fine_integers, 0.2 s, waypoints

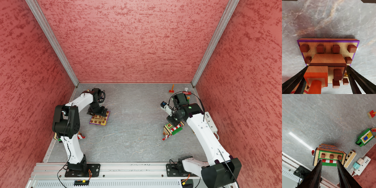R 249 -239 192, 33 10 -94, 68 -71 16, 37. L 360 272 39, -2 1 -100, -15 -99 -1, 89. Camera -122 -36 893, 63 -1 -77, -1 -100 1
24854,-23893,19228,28281,11762,5355,3657,36043,27227,3902,-31203,2347,258,8945

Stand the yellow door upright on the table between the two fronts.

25911,-24321,18828,28548,11088,5553,4586,35891,27243,5772,-31203,2347,216,8988
